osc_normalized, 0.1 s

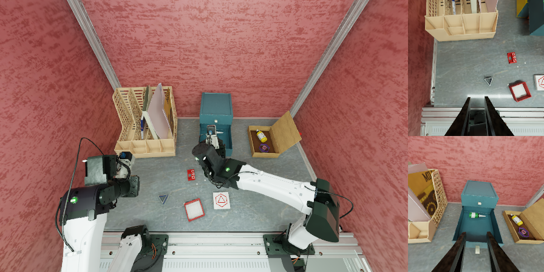R 359 16 271, 96 -5 -26, -2 -99 11, 34. L 177 321 235, 50 0 -86, 0 -100 0, 26. Camera -47 59 799, 63 -1 -78, 0 -100 1

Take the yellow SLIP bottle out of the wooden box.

[0.053, -0.065, 0.025, -0.052, 0.075, 0.018, -0.27, 0.000, 0.000, 0.000, 0.000, 0.000, 0.000, 0.44]
